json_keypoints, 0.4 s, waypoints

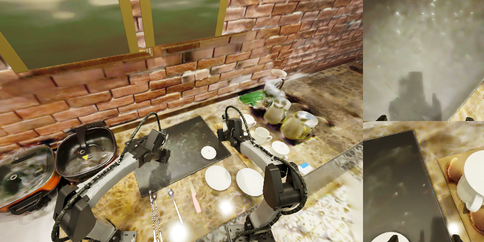R 480 -251 180, 77 8 -63, 12 -99 2, 45. L 329 91 201, 50 -26 -83, -39 -92 5, 65. Camera -109 25 900, 69 -4 -72, -4 -100 1
{"right": {"points": [387.5, -260.8, 254.9, 476.5, -218.7, 179.0, 484.3, -283.0, 180.2]}, "left": {"points": [268.4, 121.3, 300.3, 312.1, 51.7, 203.1, 345.2, 129.4, 199.1]}}

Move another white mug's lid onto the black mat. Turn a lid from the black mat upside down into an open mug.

{"right": {"points": [428.8, -329.6, 284.0, 522.1, -298.4, 207.9, 522.4, -363.7, 209.6]}, "left": {"points": [308.3, -2.2, 243.0, 354.7, -81.6, 157.6, 395.4, -20.3, 154.4]}}
